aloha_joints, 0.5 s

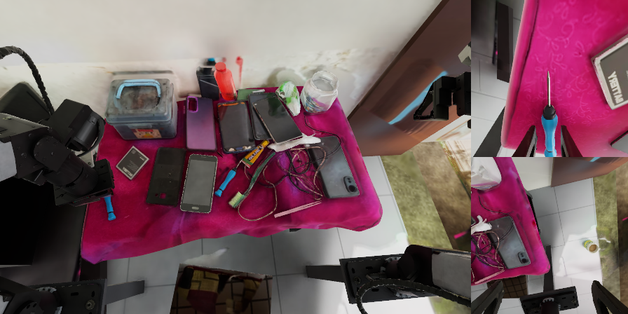R joints -11 77 80 -80 1 3, 251 -399 213, 22 -5 -97, -23 -97 0, 92. L joints -22 88 47 -50 0 -40, 213 264 25, -2 1 -100, 31 -95 -2, 26. Camera 46 1 558, 41 -6 -91, -8 -100 4
[-0.385, 1.532, 0.818, -0.877, -0.004, -0.700, 0.28, -0.185, 1.342, 1.396, -1.397, 0.012, 0.044, 0.99]

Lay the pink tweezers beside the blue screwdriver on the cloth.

[-0.725, 1.478, 1.047, -1.057, -0.001, -0.562, 0.28, -0.185, 1.342, 1.396, -1.397, 0.012, 0.044, 0.99]
